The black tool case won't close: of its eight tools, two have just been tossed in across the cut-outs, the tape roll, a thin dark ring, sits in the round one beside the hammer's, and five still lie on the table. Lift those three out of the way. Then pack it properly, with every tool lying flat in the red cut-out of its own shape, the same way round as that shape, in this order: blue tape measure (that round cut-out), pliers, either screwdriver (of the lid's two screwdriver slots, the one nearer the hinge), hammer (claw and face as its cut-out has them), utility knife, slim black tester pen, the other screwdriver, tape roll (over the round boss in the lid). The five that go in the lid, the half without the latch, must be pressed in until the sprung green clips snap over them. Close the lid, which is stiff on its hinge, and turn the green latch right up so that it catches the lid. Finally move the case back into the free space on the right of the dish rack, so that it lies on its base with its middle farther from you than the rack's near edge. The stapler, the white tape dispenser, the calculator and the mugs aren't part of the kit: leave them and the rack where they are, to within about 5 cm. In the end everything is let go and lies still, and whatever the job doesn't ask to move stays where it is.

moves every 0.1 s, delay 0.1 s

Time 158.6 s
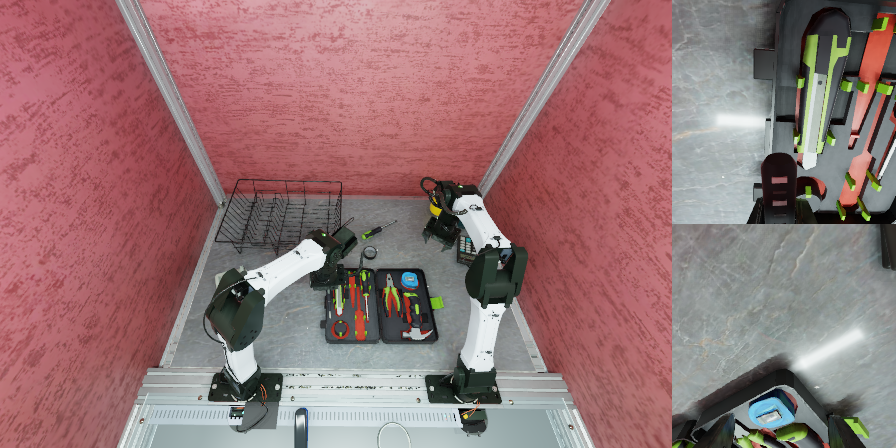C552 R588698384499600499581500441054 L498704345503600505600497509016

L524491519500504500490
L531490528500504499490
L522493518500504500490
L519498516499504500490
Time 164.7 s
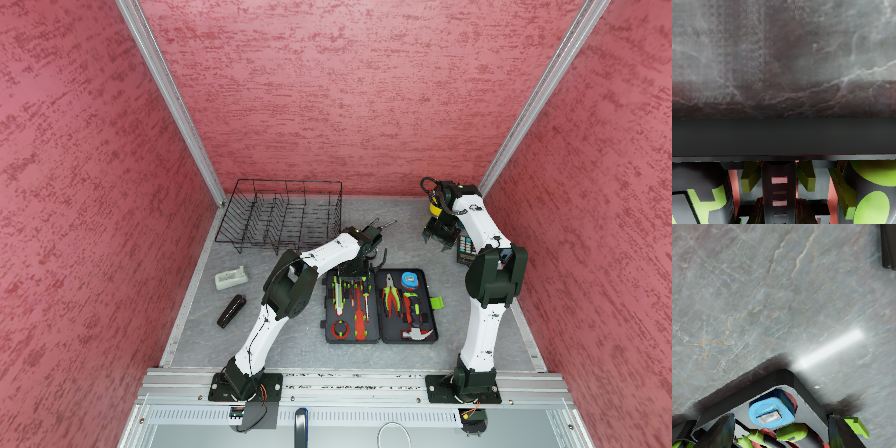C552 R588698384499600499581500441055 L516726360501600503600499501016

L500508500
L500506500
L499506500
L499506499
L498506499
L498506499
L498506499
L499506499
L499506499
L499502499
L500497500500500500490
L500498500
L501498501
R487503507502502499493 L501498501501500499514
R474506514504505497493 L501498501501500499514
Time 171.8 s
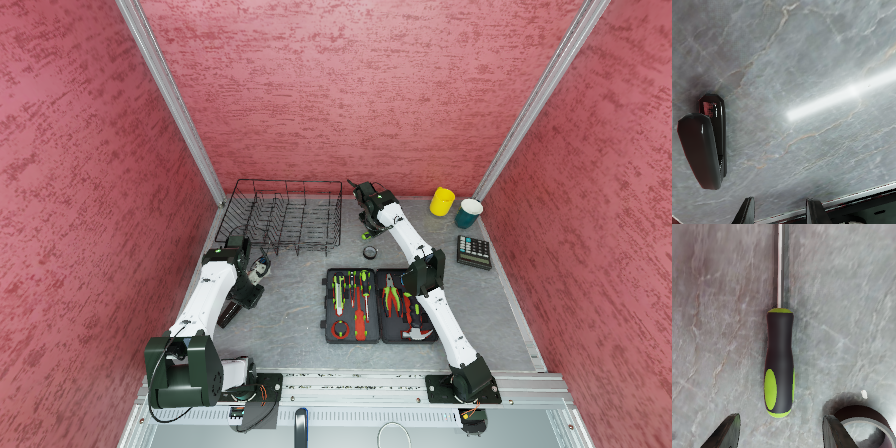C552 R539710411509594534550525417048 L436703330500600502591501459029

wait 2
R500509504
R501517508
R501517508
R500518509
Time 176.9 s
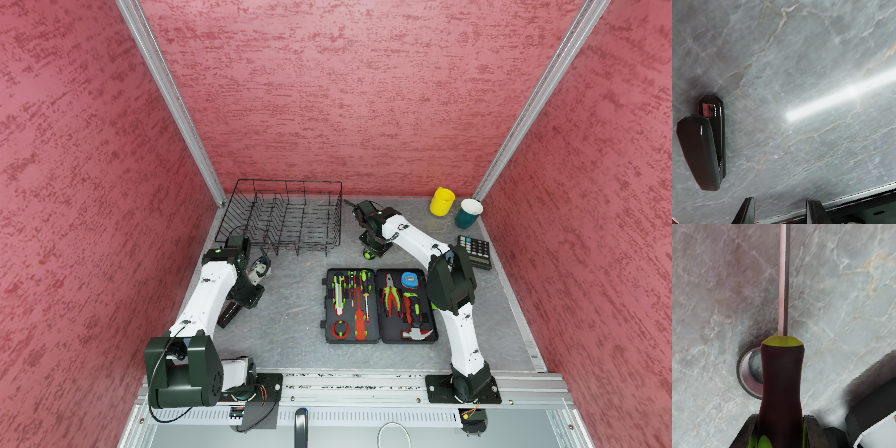C552 R538711387508596527571513430026 L436703330500600502591500459029

R486476473506488502490
R484476474506487503490
R485479472506487503490
R487482460504485501490
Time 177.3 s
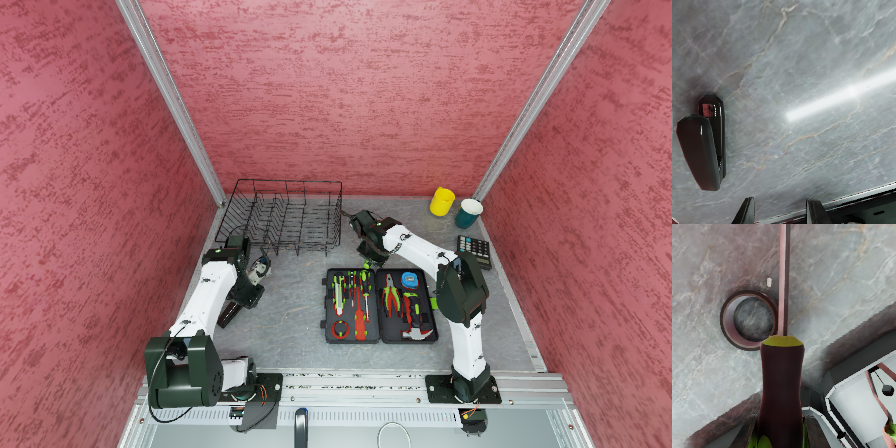C552 R535710377506596528579512440026 L436703330500600502591500459029

R488481470504488502490
R486479472505488503490
R488481470505487502490
R489484460504485501490
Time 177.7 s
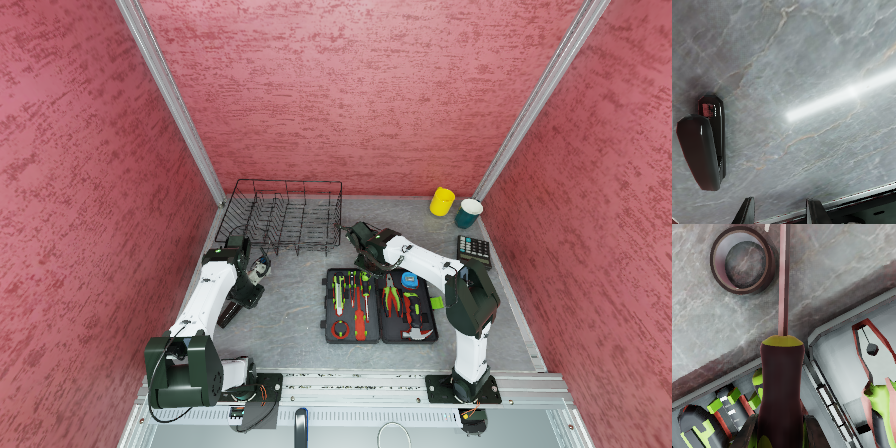C552 R532709365503596527587510452026 L436703330500600502591500459029

R489483469504488502490
R489483470504488502490
R490484469504488502490
R491486459504486501490
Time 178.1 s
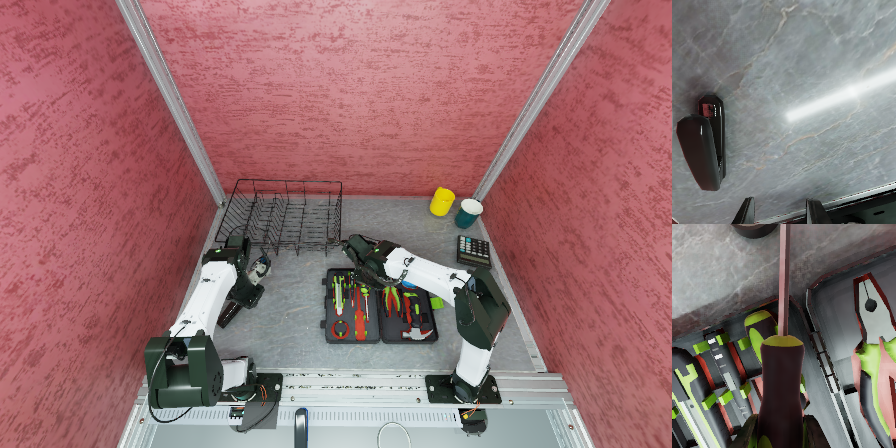C552 R528708355501596526593509464026 L436703330500600502591500459029

R491486468504489502490
R491485470504489502490
R492486469504488501490
R492488460504486500490
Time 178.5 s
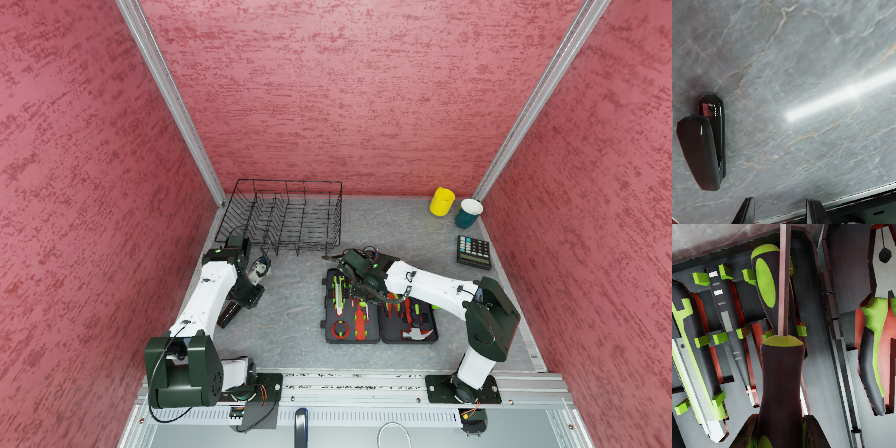C552 R525708344499597526597507476026 L436703330500600502591500459029

R494487469504489501490
R496490472504490501490
R499493476504492500490
R499496475504492500490
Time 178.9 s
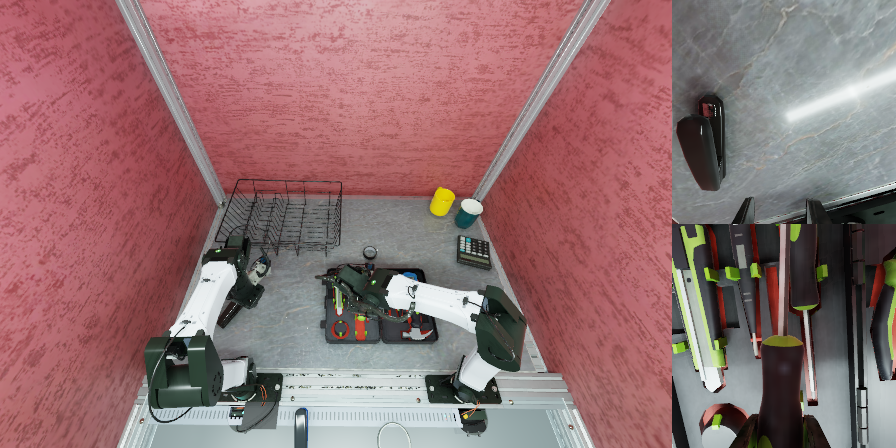C552 R522708333497597525599506488026 L436703330500600502591500459029

R496495475504491501490
R498493483504494502490
R499495492505497503490
R500497497505498503490
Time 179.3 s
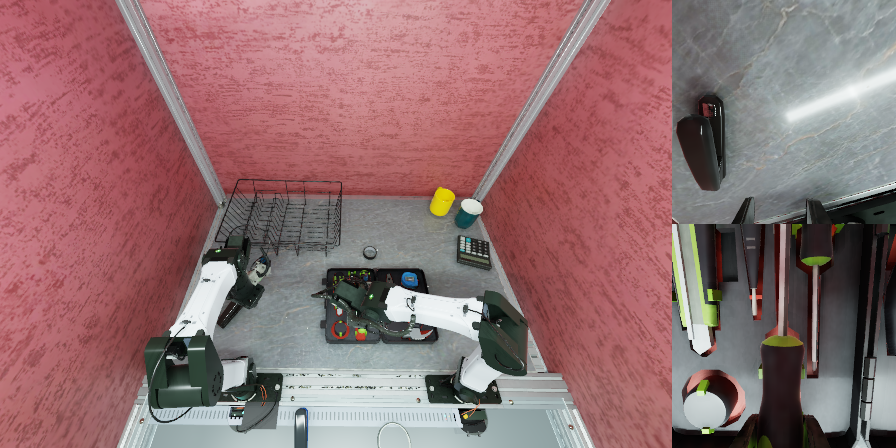C552 R520710326497597523600504497026 L436703330500600502591500459029

R500498499505499503490
R500498499505499503490
R499498500505499503490
R499499500505499503490
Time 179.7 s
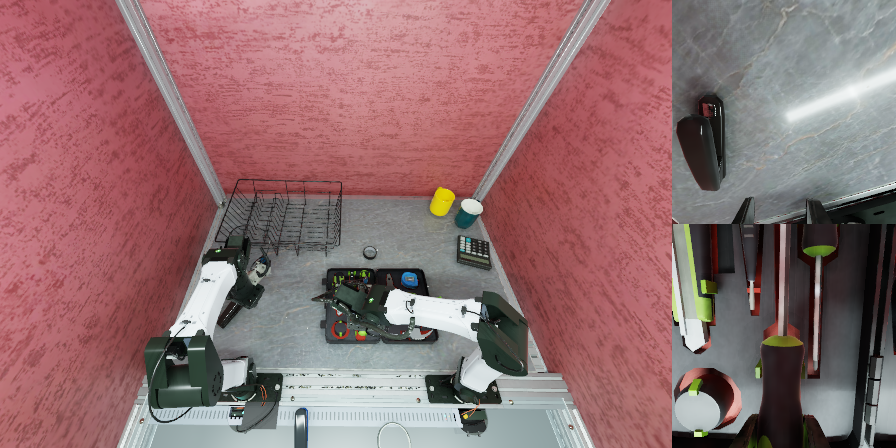C552 R520713325497597524600504497026 L436703330500600502591500459029

R499499500505499503490
R499497500505499503490
R499495500504499502490
R499493501504500502490
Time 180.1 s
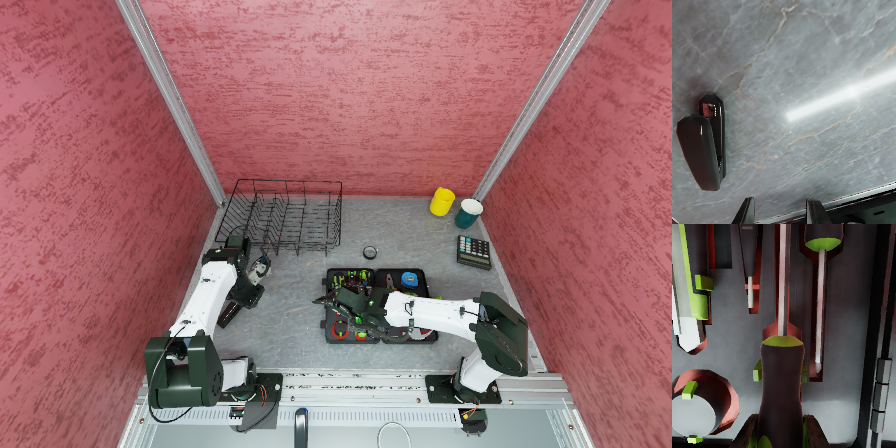C552 R520714325496597524600504498026 L436703330500600502591500459029

R500493501504500502490
R500493501504500502490
R500493501504500502490
R500493501504500502490
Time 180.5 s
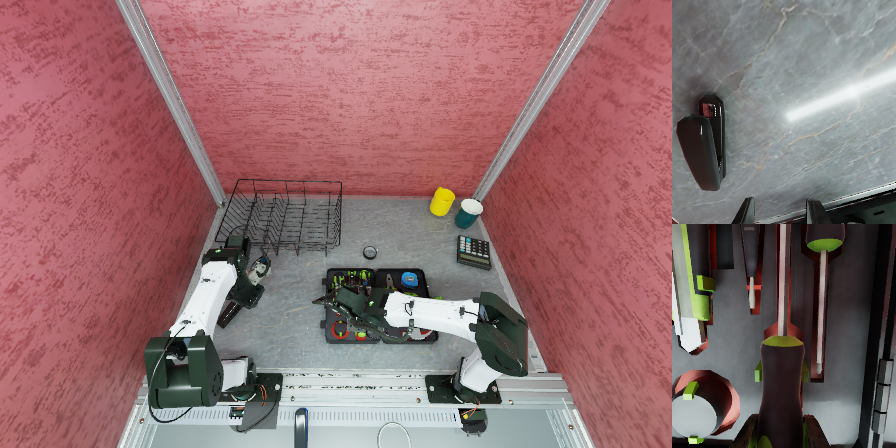C552 R520714325496597525600505498026 L436703330500600502591500459029

R500494501503500502490
R500495501
R500497501
hold
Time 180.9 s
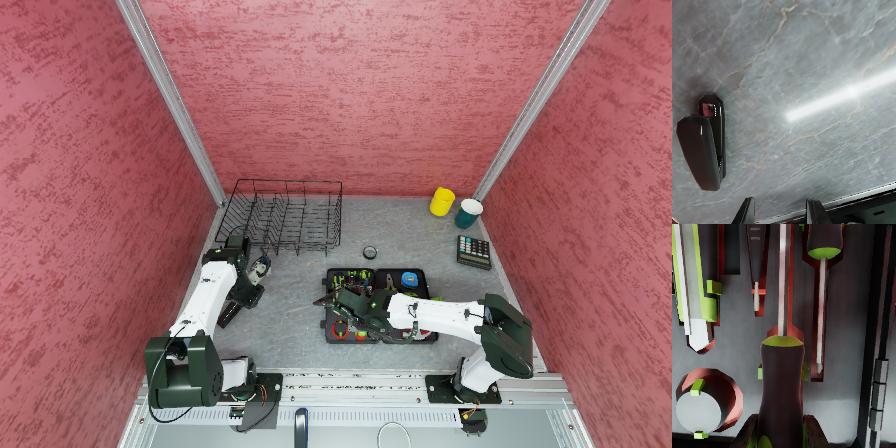C552 R520713325494596528600506499026 L436703330500600502591500459029

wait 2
R499504499
R499506498499500498490
R498509498
R498511498499500497490
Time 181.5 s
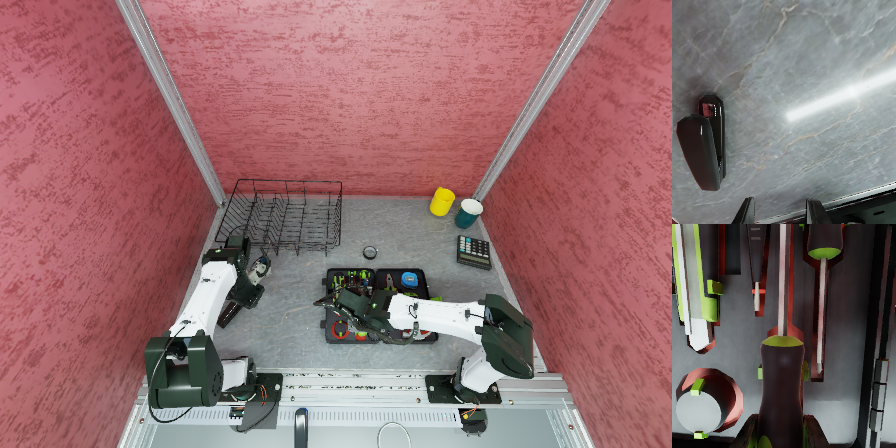C552 R520713325494596528600506499026 L436703330500600502591500459029

R498514498498501496490
R499514499498501496490
R499511500498501497490
R499507500
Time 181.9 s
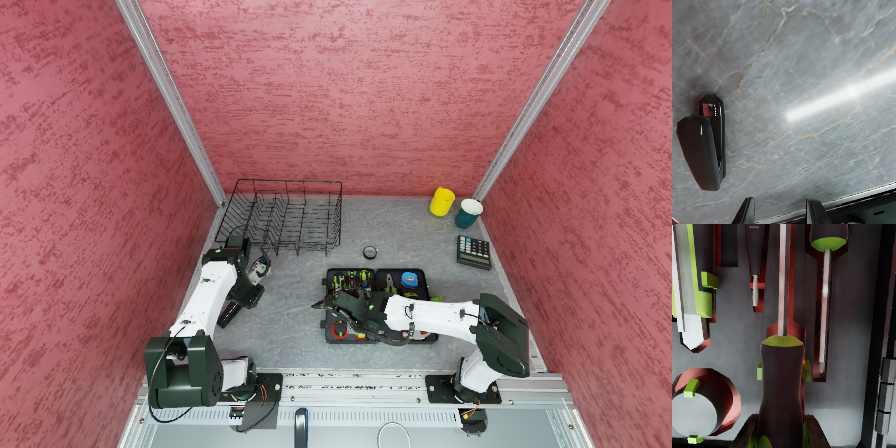C552 R520715325496596527600504499026 L436703330500600502591500459029

R499506500
R499506500
R499506500
R499505500
R499503500
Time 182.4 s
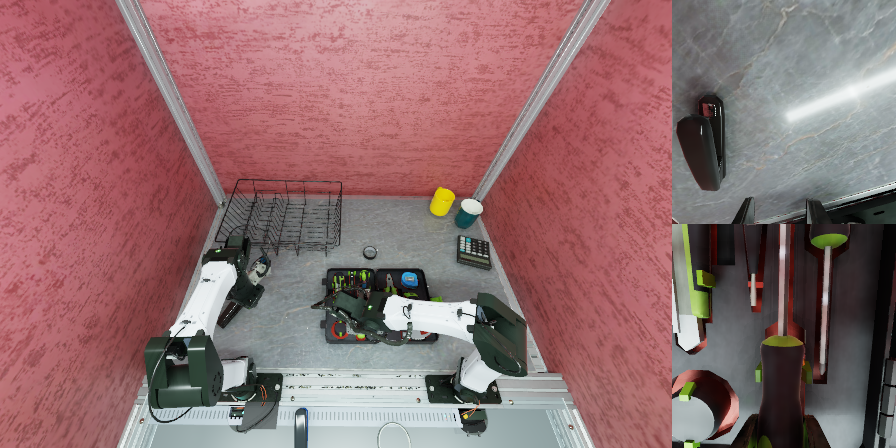C552 R520716325497596527600503499026 L436703330500600502591500459029

hold
R498498501
R498498501
R498498501
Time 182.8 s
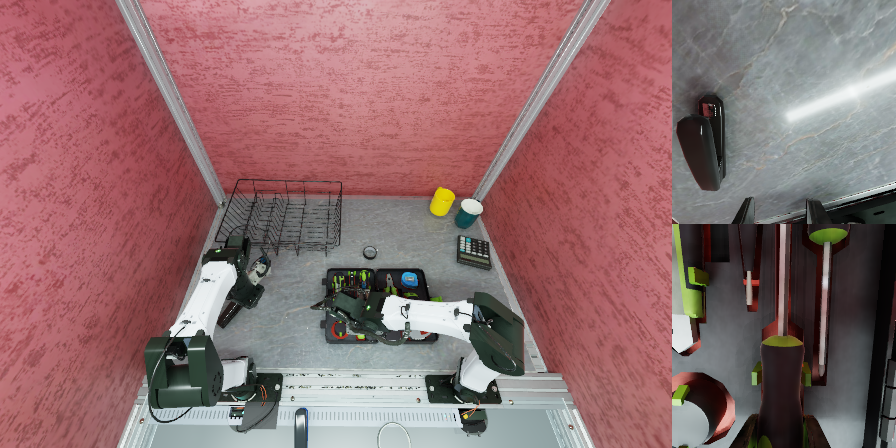C552 R520717325498596526600503499026 L436703330500600502591500459029

hold
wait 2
R500505500499500499490
R500510500499500498490
R500513499499500497490
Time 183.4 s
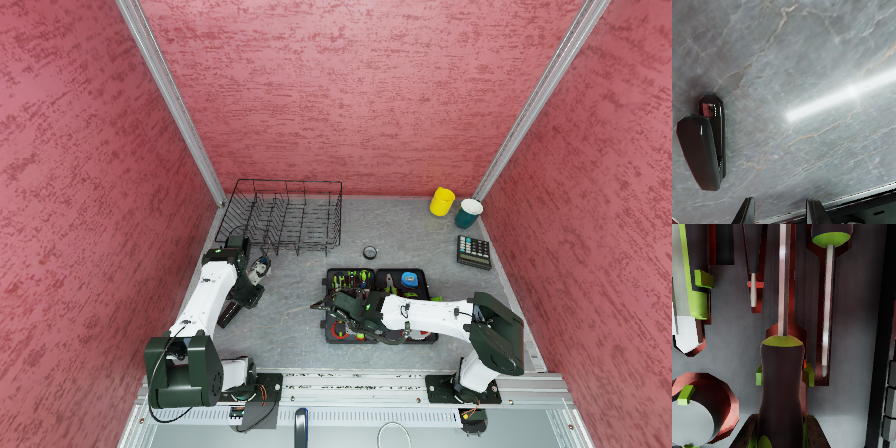C552 R519717325498596526600503499026 L436703330500600502591500459029

R501515499498500497490
R500511499
R500511499
R500513499499500498490
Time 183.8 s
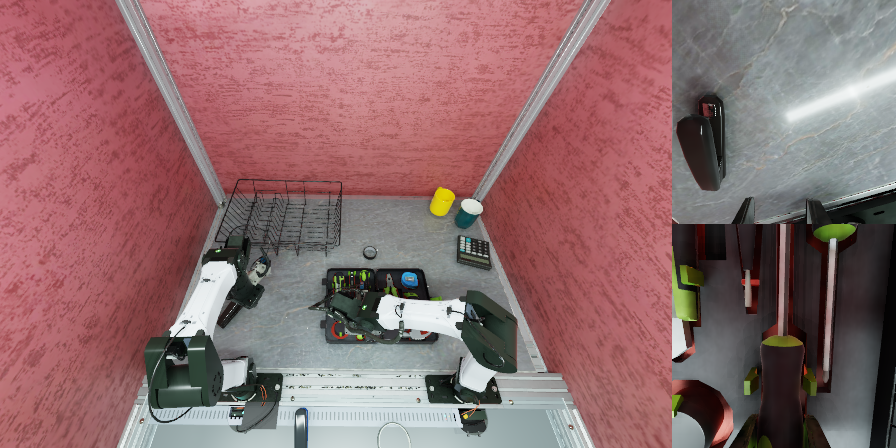C552 R519719325500597526600500498026 L436703330500600502591500459029

R500516499
R500517499498500498490
R500513499
R500507498
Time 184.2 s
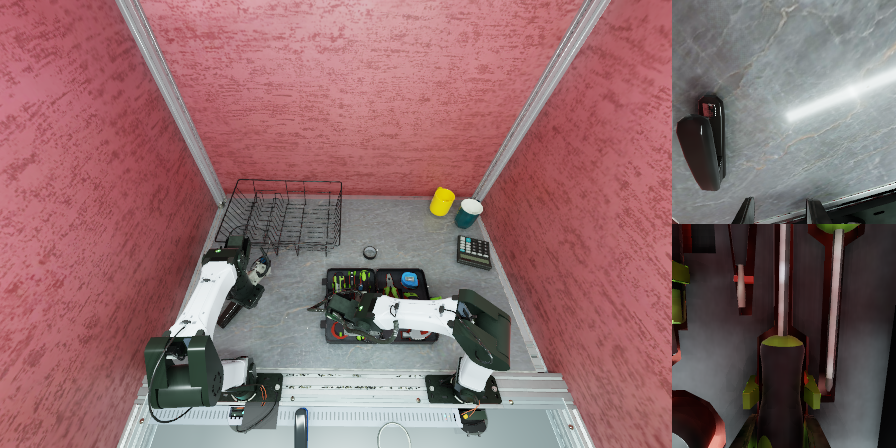C552 R519722325503597525600497499026 L436703330500600502591500459029

R500507498
R500507499
R500507499
R500507499
R500507498
R500507498
R499502499
R499498499500500500490
R499498499
R499498499
R499498500500500500518
R499498500500500500518
R499498500500500500516
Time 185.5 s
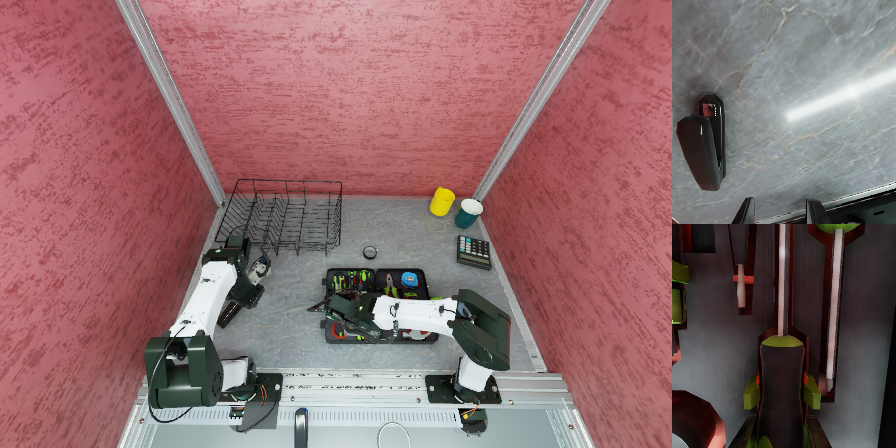C552 R519722325503597525600498499042 L436703330500600502591500459029

R500497500
R501497499
R501498500
R501487500501500502500
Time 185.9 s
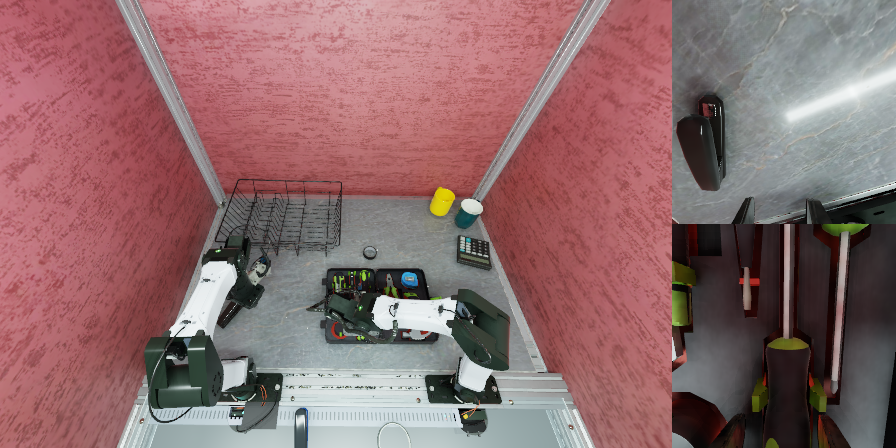C552 R519722325502597525600498498042 L436703330500600502591500459029

R500475500502500505500
R501458502502500504500
R502443506501501504500
R505453520500501502530
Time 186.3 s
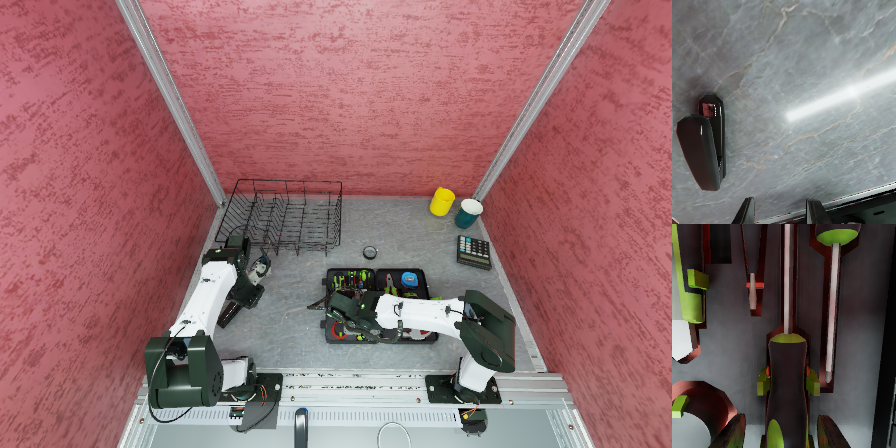C552 R517713326499596527600502498042 L436703330500600502591500459029

R514471530498500499530
R522489533496500495516
R521498535495498494500
R514502536495496495500
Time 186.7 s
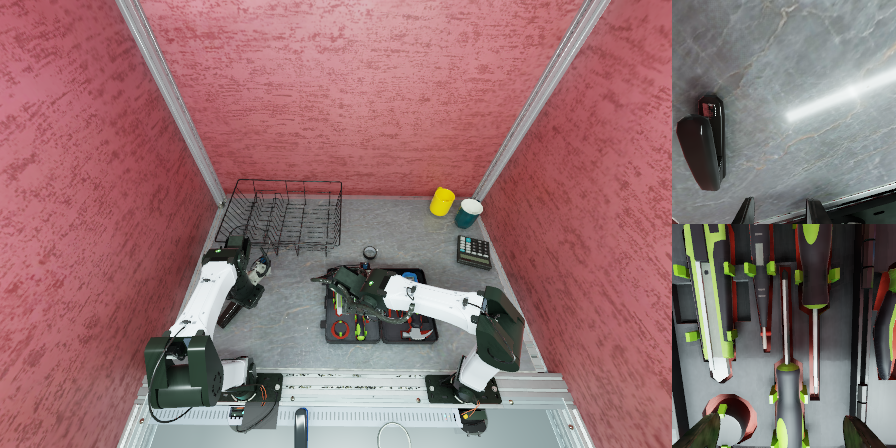C552 R521705337499597526600503493072 L436703330500600502591500459029

R512505537495495496500
R513505539495495497500
R512503539495495497500
R511503538495495498500
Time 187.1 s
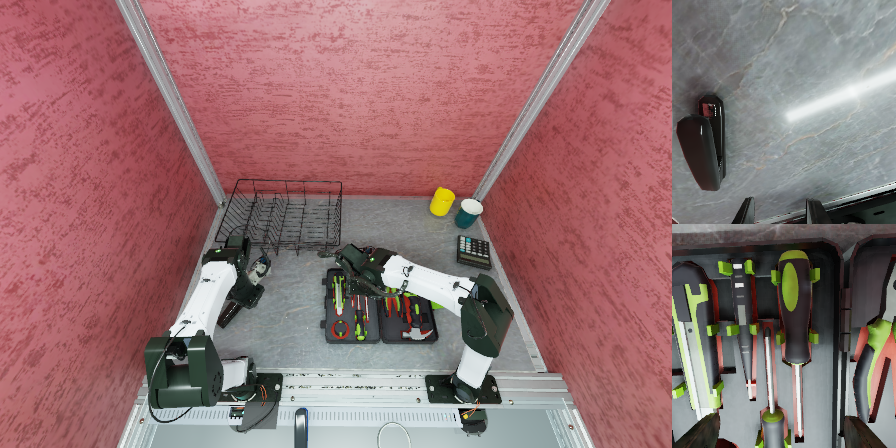C552 R524706349501598522600501493072 L436703330500600502591500459029

R511504538495495498500
R512504538495495498500
R512504537495495498500
R512504537495495498500
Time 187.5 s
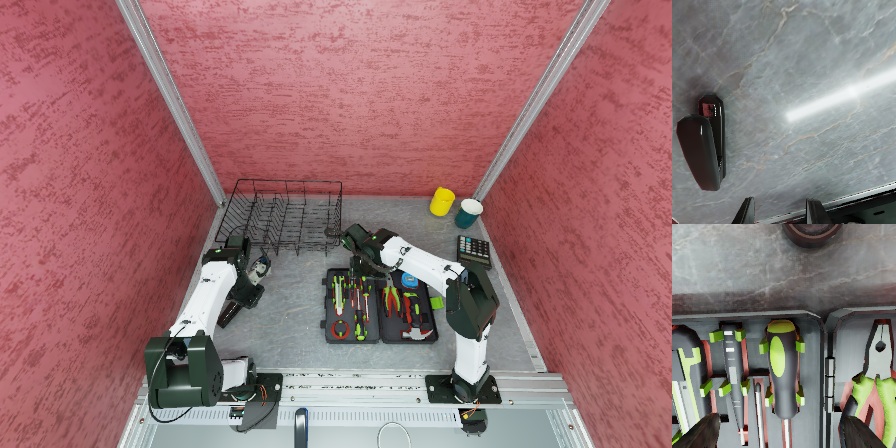C552 R526707363501598519600500493072 L436703330500600502591500459029

R512505537495495499500
R512505536495495499500
R512505534495495499500
R511505529495496499500
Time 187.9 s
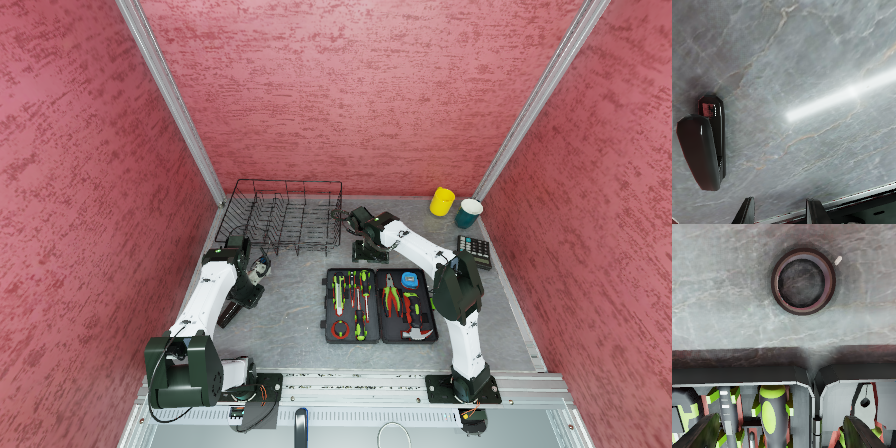C552 R530708379501599517600500494072 L436703330500600502591500459029

R510505522495496499500
R509505516495496499500
R509505512495496499500
R507505506496497499500
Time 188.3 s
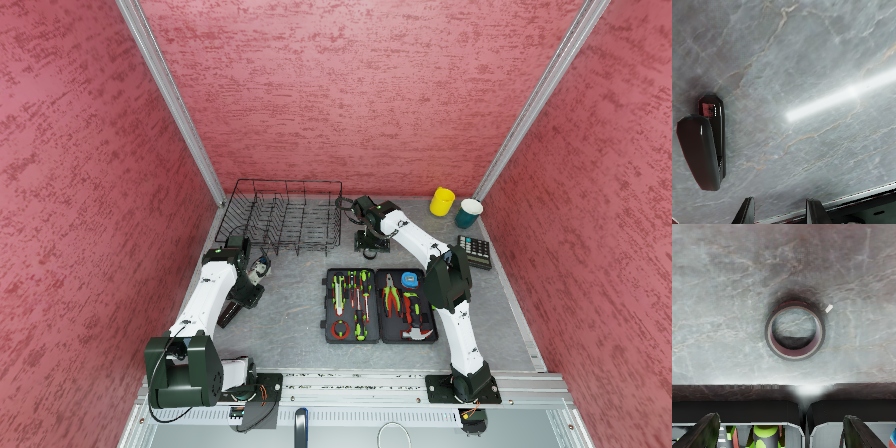C552 R531708387500599515600501496072 L436703330500600502591500459029

R507505505496497499500
R506505504496498499500
R505505507497498500500
R506505507497498500500
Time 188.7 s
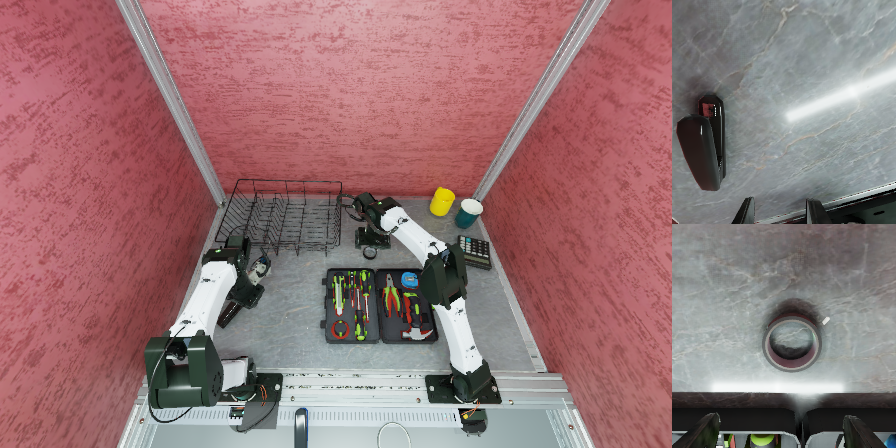C552 R532708390500599514600501497072 L436703330500600502591500459029

R507506507497498499500
R507505507497498499500
R506505505497498499500
R506505501497499499500
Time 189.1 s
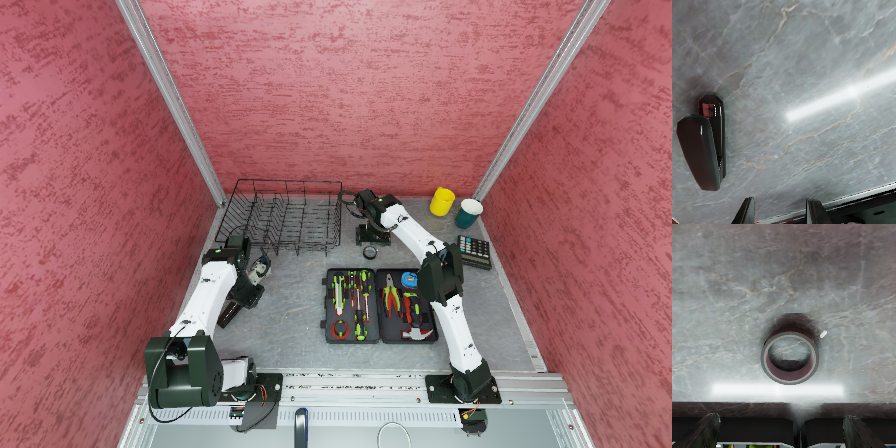C552 R532708393500599513600501497072 L436703330500600502591500459029

R505505499497499499500
R504505498
R504505499
R504505499
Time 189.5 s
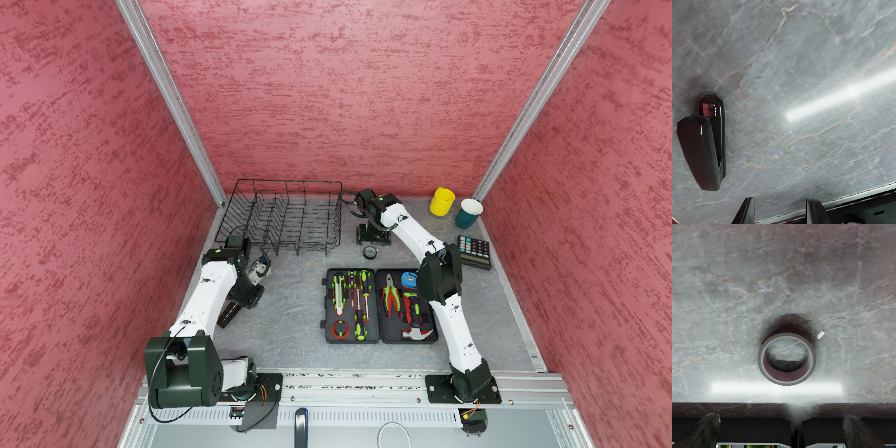C552 R533708392500599512600500497072 L436703330500600502591500459029

R503504500
R503503500
R501502500
hold
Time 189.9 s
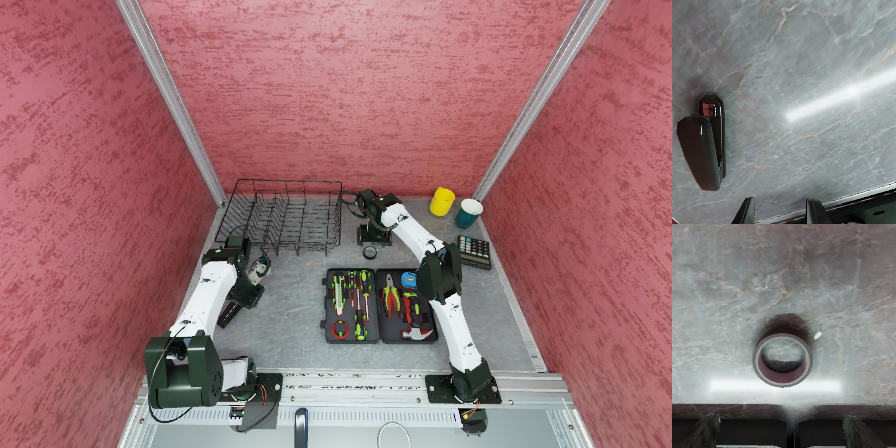C552 R534709393500599511600500498072 L436703330500600502591500459029

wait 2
R499509502
R499519504
R500519504
R501524504
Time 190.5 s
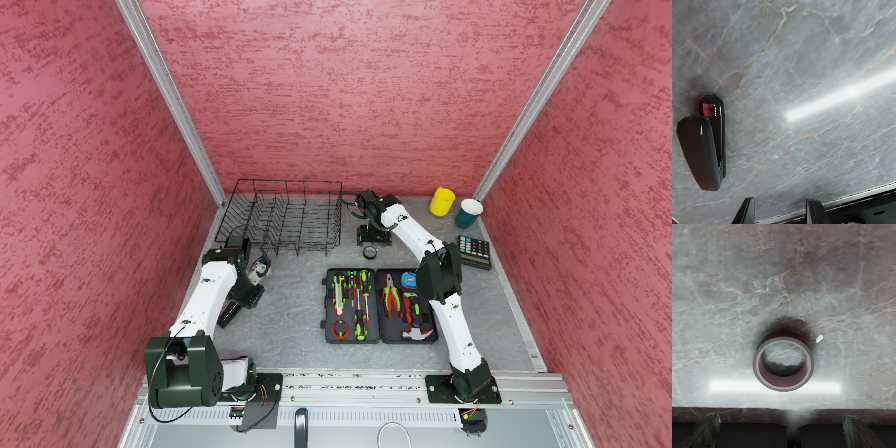C552 R534712393500599511600500498072 L436703330500600502591500459029

R500522504
R500521504
R500520504
R500516503
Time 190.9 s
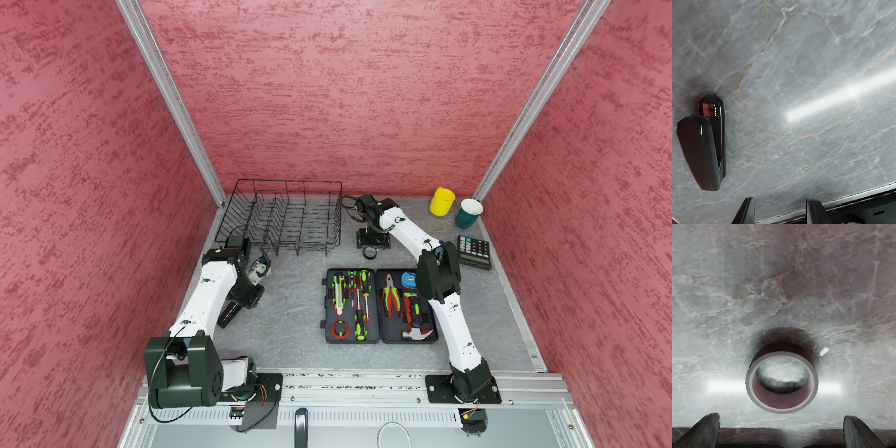C552 R534717394500599510600500498072 L436703330500600502591500459029

R501515503
R501514502
R501515502
R501516501
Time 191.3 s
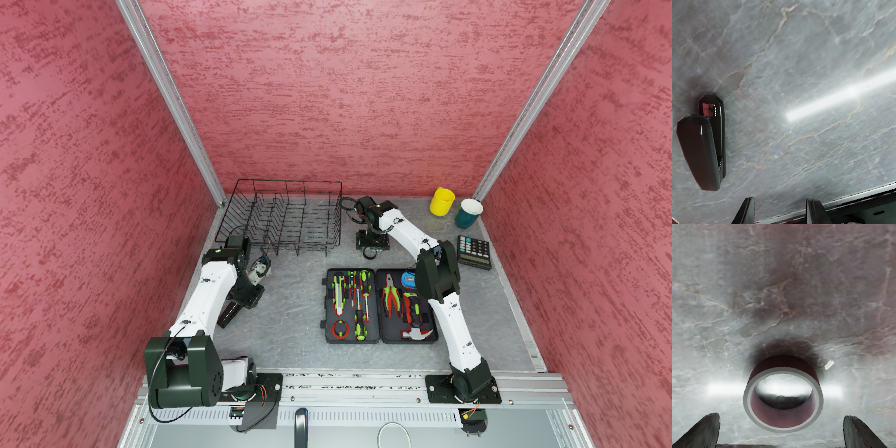C552 R533720395500599511600500498072 L436703330500600502591500459029

R501514500
R501511500
R502508499
R502506499
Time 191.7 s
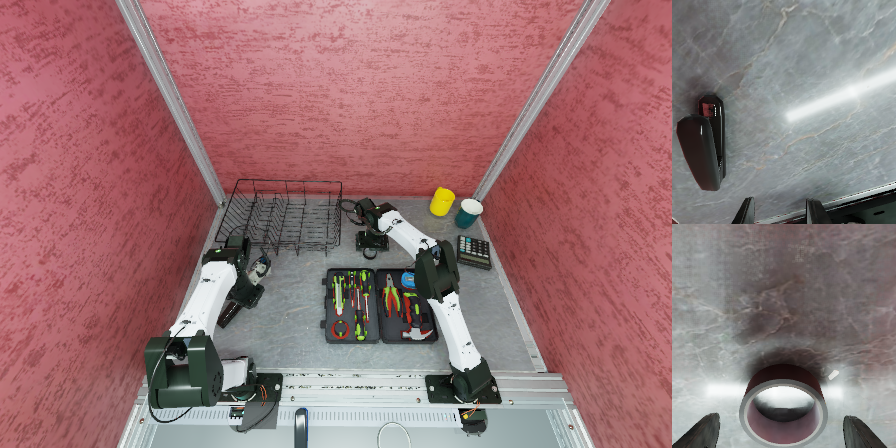C552 R533722395500599511600500498072 L436703330500600502591500459029

R502506499
R502505499
R501504499
R501503499
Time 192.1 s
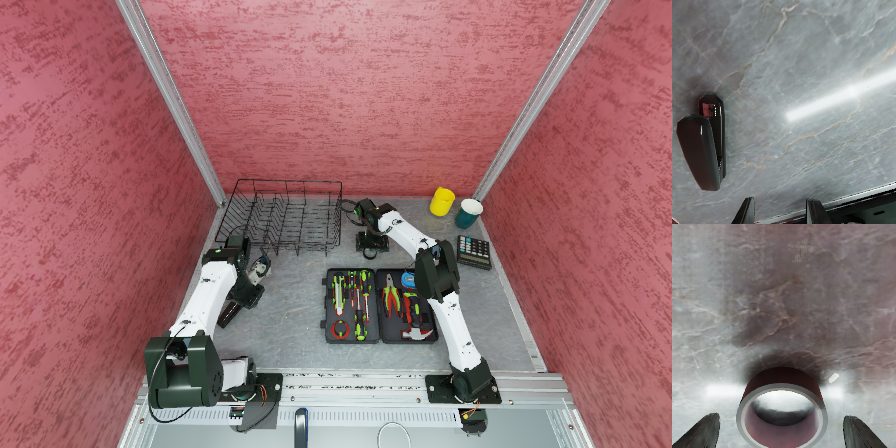C552 R534723395500599511600500498072 L436703330500600502591500459029

hold
hold
hold
hold
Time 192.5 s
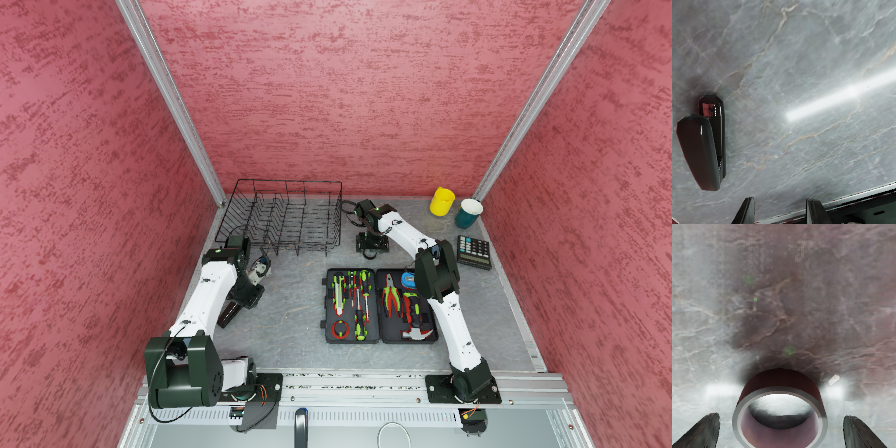C552 R534724395500599511600500498072 L436703330500600502591500459029

R500499500501500500460
R500499500501500500460
R500499500501500500460
R500499500500500500460
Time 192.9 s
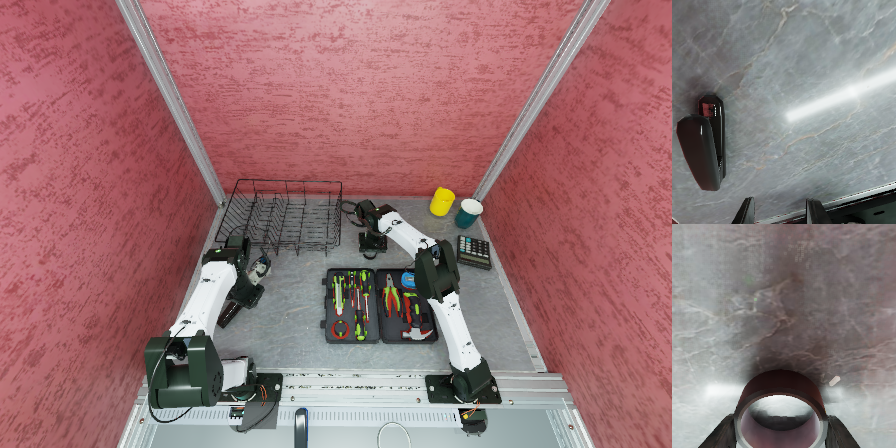C552 R534724395500599511600500498050 L436703330500600502591500459029

R500499500500500500460
R500499500500500500460
R502486496
R504474492
R505457486
R506440481501499501490
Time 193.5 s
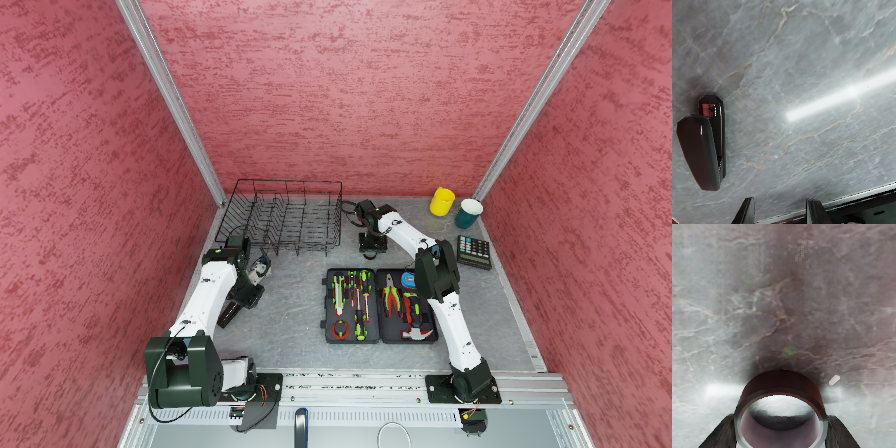C552 R534724394501600510600500498050 L436703330500600502591500459029

R502429473503499502490
R497427466503499502490
R492444458
R484463453
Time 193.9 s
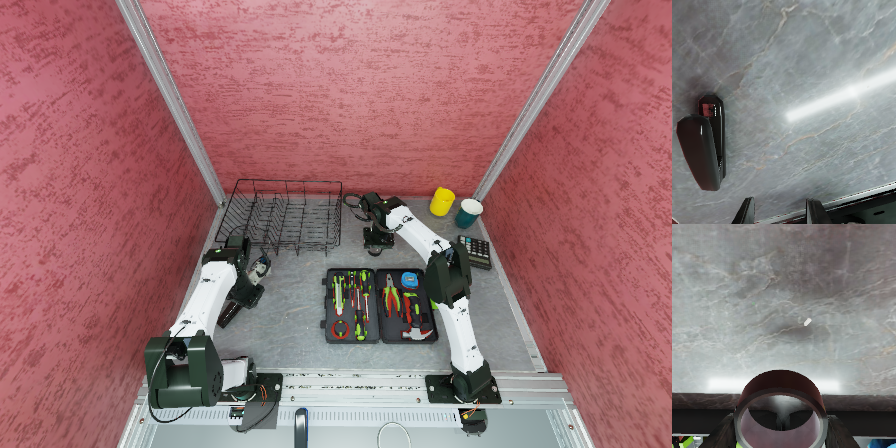C552 R535705387499599512600501498050 L436703330500600502591500459029

R482479452
R481485456
R481485459502502501490
R480483462504503503490
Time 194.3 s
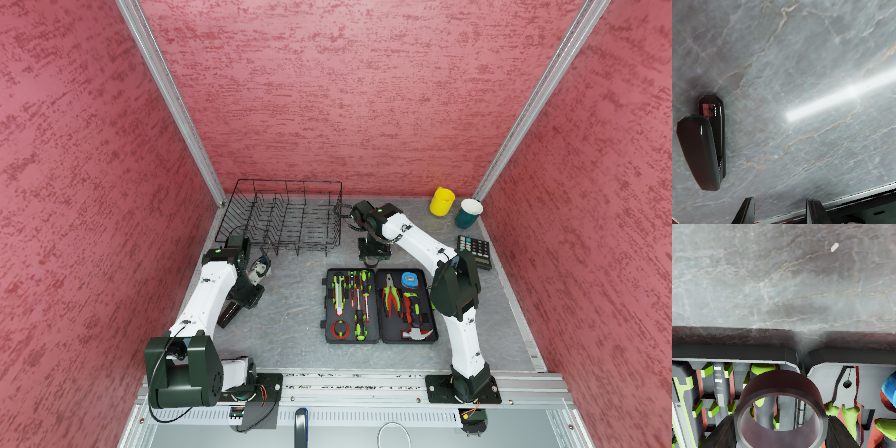C552 R530704371501600506600499501050 L436703330500600502591500459029

R478481463506503503490
R477482464506503504490
R477483465506503503490
R478485465506504503490
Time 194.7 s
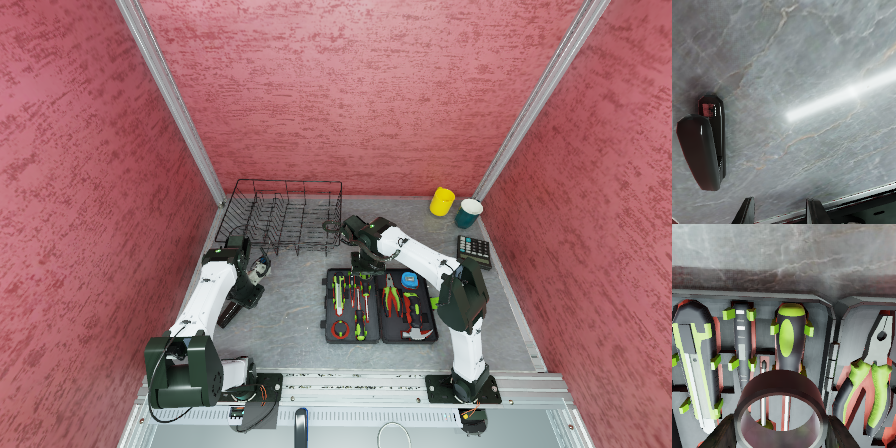C552 R523703357500600507600500502050 L436703330500600502591500459029

R478485465506504503490
R479485465505504503490
R479485465505504503490
R479485464505504503490
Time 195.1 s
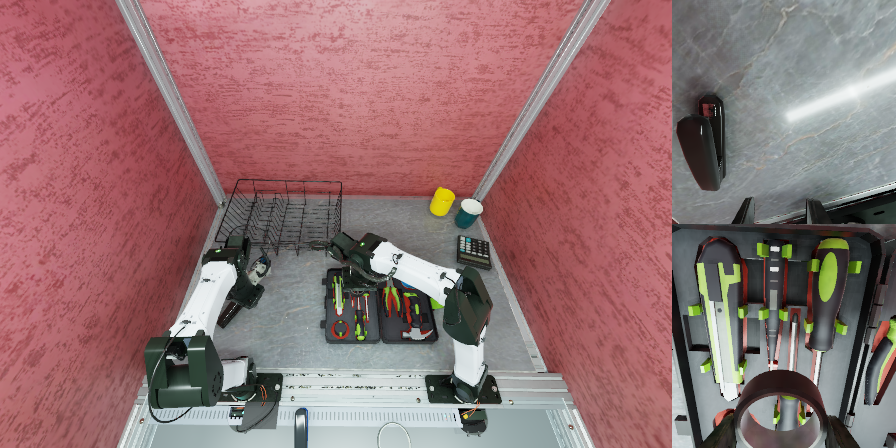C552 R515703345499600508600500502050 L436703330500600502591500459029

R481486463505504503490
R481488463505504503490
R481490464505504503490
R482491466505504503490
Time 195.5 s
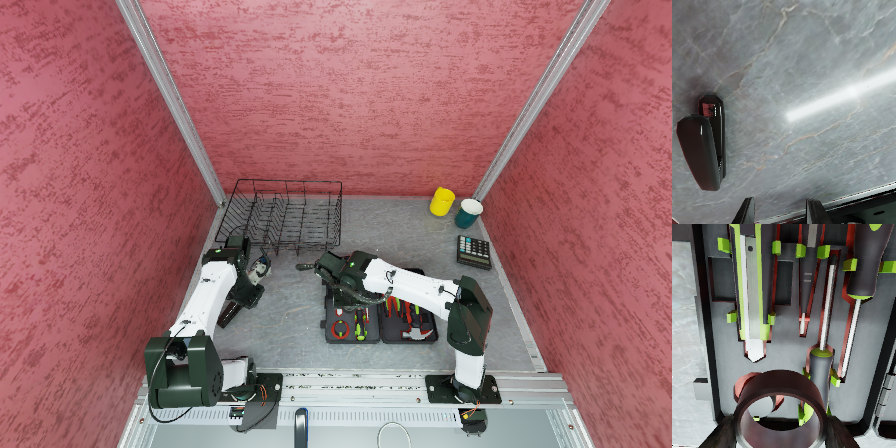C552 R509703333499600509600501503050 L436703330500600502591500459029

R486499474504504503490
R490505483504504503490
R493508491504504503490
R493506494505504504490
